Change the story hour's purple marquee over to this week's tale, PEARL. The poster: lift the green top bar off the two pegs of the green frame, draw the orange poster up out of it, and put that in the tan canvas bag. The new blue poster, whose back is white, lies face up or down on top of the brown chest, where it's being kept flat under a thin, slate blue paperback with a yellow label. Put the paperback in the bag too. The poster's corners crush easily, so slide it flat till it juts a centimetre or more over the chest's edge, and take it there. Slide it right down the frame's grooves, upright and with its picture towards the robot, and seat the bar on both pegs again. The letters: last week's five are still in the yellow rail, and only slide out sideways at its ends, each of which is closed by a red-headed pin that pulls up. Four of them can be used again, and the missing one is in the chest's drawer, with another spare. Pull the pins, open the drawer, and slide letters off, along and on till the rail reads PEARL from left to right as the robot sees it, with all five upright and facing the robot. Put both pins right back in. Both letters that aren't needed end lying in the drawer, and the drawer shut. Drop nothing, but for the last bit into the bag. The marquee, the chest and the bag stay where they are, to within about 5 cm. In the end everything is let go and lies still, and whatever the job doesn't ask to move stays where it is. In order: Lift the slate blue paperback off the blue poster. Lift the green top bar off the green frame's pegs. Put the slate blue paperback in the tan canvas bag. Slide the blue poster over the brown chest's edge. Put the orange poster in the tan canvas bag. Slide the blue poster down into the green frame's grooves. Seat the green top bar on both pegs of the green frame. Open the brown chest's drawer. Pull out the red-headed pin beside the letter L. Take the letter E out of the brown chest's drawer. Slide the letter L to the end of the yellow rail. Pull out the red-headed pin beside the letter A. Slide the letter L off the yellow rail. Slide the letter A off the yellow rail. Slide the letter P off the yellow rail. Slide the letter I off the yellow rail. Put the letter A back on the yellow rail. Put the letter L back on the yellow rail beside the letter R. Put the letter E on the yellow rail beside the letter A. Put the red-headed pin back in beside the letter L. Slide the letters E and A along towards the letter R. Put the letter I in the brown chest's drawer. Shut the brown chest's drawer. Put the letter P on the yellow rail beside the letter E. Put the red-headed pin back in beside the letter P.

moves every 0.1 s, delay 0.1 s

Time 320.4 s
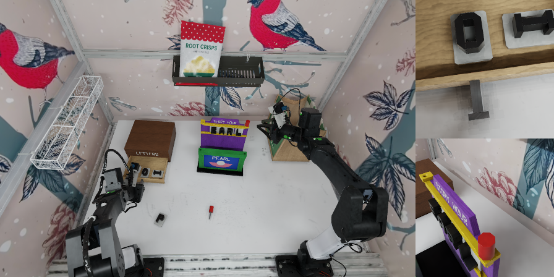C551 R554657401427532560563500577029 L429715356507581558599502486045

L500512516507491497500
L501512513505494498500
L500508514505496499500
L498505515506498500500
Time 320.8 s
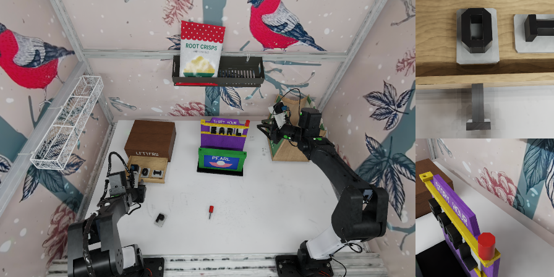C551 R554657401427532560563500577029 L429719357505579561600499494045

L499506514505499500500
L499507511504499500500
L500507511504499500500
L500505511504499501500
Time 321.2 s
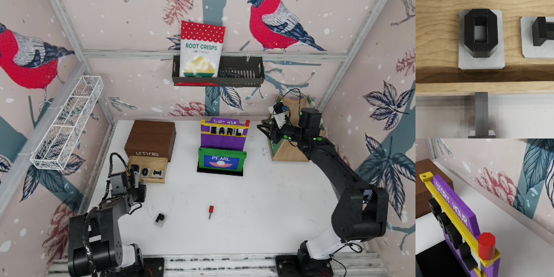C551 R554657401427532560563500577029 L429722358504579562600499495045

L500503510504500501500
L500499509504500500500
L499497508504500500500
L500497507504500500500
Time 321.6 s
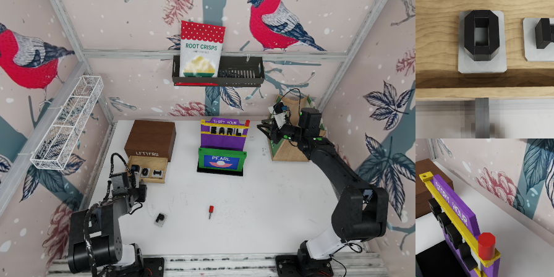C551 R554657401427532560563500577029 L429723359503578563600499495045

L500497507504500500500
L501497507504500500500
L501497507504500500500
L501497507504500500500
L500497507503500500500
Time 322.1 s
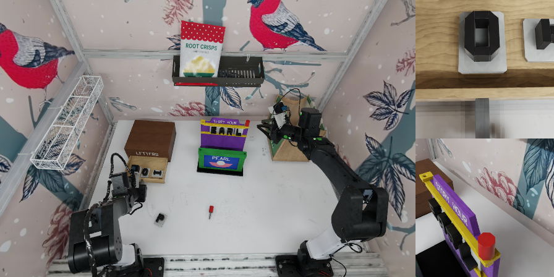C551 R554657401427532560563500577029 L429723359503578563600500495045

L500498506
L500499504
L501500503
L501500502
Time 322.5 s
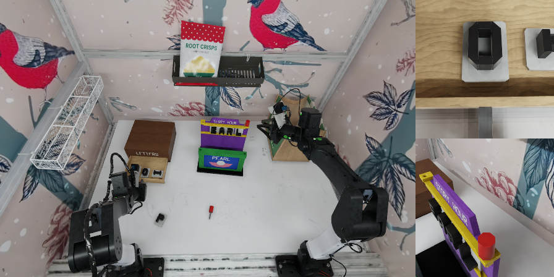C551 R554657401427532560563500577029 L428722361503576565600500496045

hold
hold
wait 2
L501498516501500500500
L501496531
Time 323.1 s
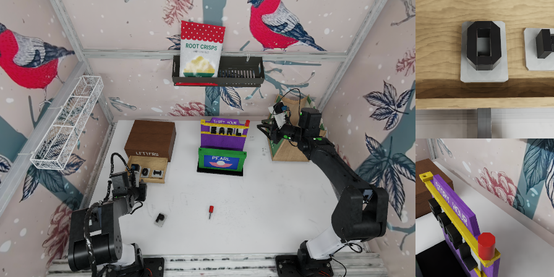C551 R554657401427532560563500577029 L429722361503576565600500496045

L500495534
L498494538503499501500
L499496539503498501500
L500496546503498502500
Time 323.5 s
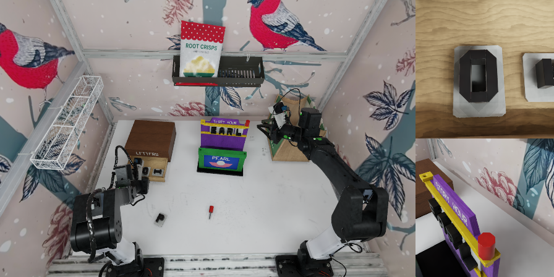C551 R554657401427532560563500577029 L430724369505578563600498495045

L501494551503499502500
L501491551505499502500
L501490550505500501500
L500490542506500501500
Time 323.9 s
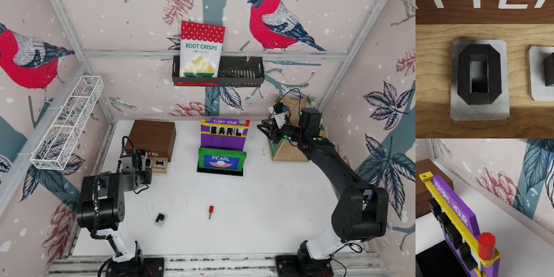C551 R554657401427532560563500577029 L430726382504579561600498496045

L499490534506500501500
L499490528505500501500
L499490526505500502500
L499490526505500502500
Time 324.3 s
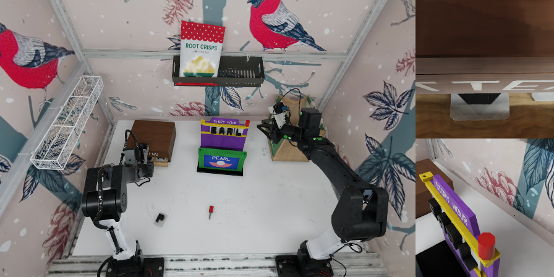C551 R554657401427532560563500577029 L431726390504579561600498495045

L499490525505500502500
L498490521505499502500
L498490516504499501500
L498491512504500501500
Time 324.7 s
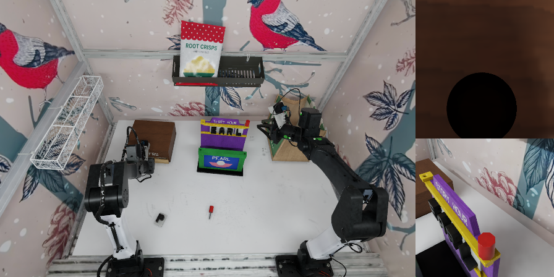C551 R554657401427532560563500577029 L431726394504579562600498496045

L498491510504500501500
L498491510504500502500
L498492509504500502500
L496486495504500501500
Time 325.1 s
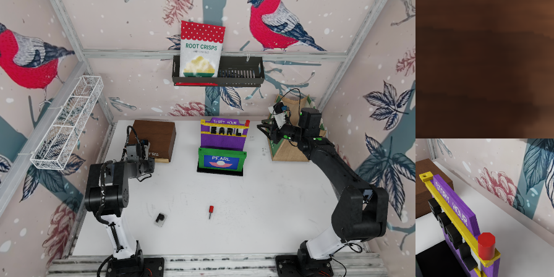C551 R554657401427532560563500577029 L431725395504578562600498496045

L495482480504500501500
L496482476504500501500
L496475465
L495474460
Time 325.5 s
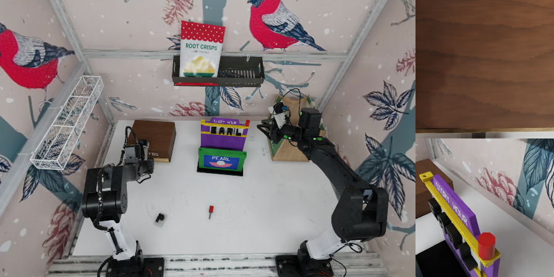C551 R554657401427532560563500577029 L431721392503575566600500496045

L496465450
L498458446495501499500
L500474457494502499500
L502498467491502499500
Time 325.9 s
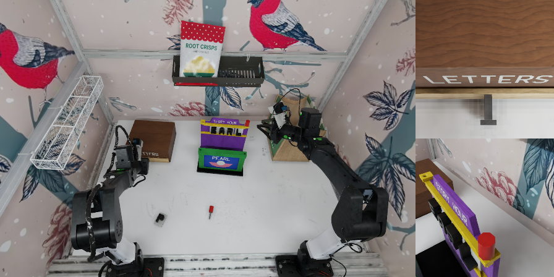C551 R554657401427532560563500577029 L429704383501570571600502497045

L503520476489502498500
L503524481489502498500
L503520484491501498500
L502518485492501499500
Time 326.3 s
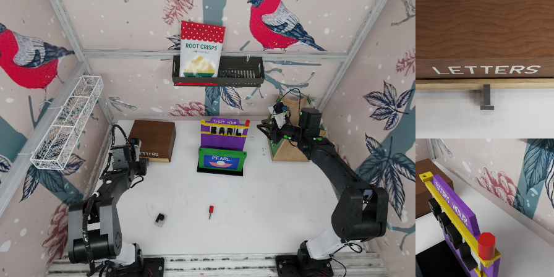C551 R554657401427532560563500577029 L429702380502571570600501496045

L502515486493501499500
L502515486493501499500
L502515487493501499500
L501513488494501499500
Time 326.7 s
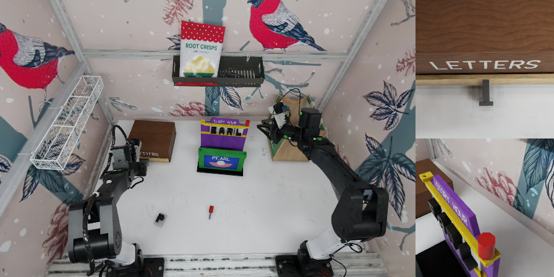C551 R554657401427532560563500577029 L429703379502573568600501496045

L501511490495501499500
L501508493497501499500
L500504496
hold
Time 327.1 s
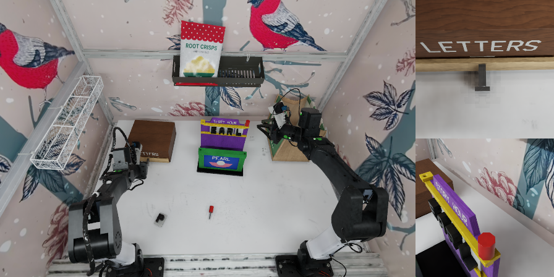C551 R554657401427532560563500577029 L430706377503576565600500495045

hold
hold
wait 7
L507497490495502503495
L515495478489505505495
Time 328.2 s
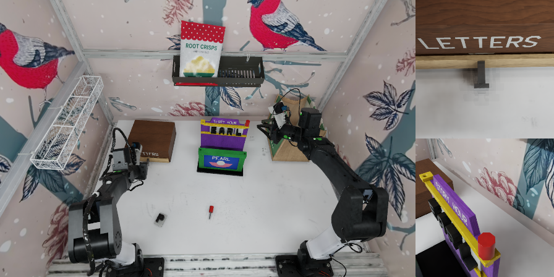C551 R554657401427532560563500577029 L430706376504576564600499495044

L520496465483507506500
L522493459480508507500
L513493468484505507500
L512498465482505507500
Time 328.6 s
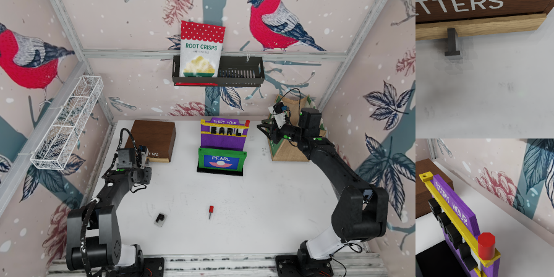C551 R554657401427532560563500577029 L436706368506585552599501487041

L513501460480505507500
L511498467484504506500
L512495465484505507500
L513494462482505507500
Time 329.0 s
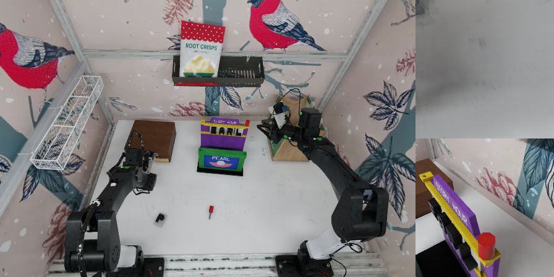C551 R554657401427532560563500577029 L442708358506593536598502481041

L510494468485504506500
L511496464483504507500
L511498460480504507500
L509497466483503507500
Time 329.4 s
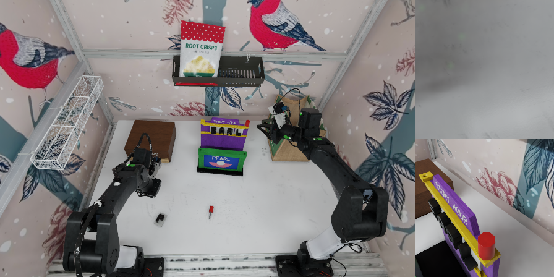C551 R554657401427532560563500577029 L447708349504598521596502473041

L510497465483503507500
L508498465483503507500
L509498465483503507500
L507496468484502507500
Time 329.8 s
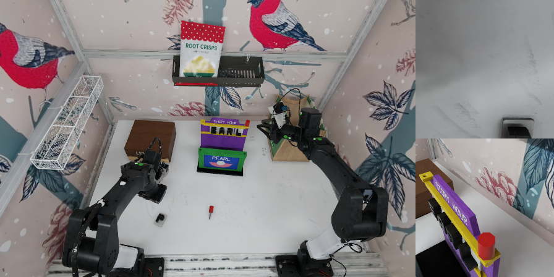C551 R554657401427532560563500577029 L452708341502600507594501466041

L504496472486501506500
L502495476488500506500
L501495480490500506500
L501495483491500505500
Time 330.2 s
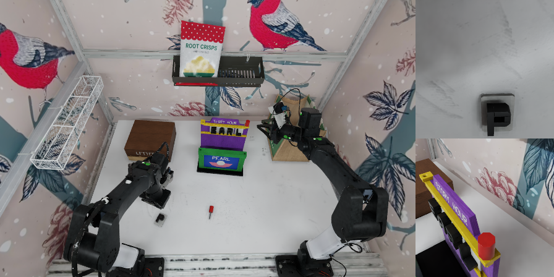C551 R554657401427532560563500577029 L456709334500600496593499462041

L500495485492500505500
L500495485492500505500
L500494485492500505500
L499494487494500504500
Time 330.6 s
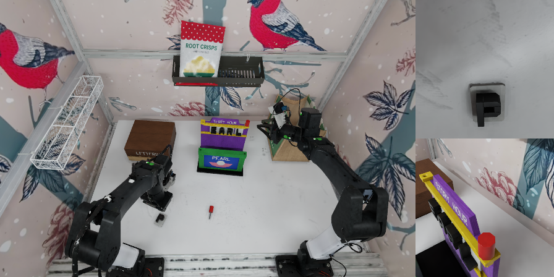C551 R554657401427532560563500577029 L457709331498600491592498461041

L498494490495499504500
L497494492496499504500
L496494493497499504500
L495493493497499504500
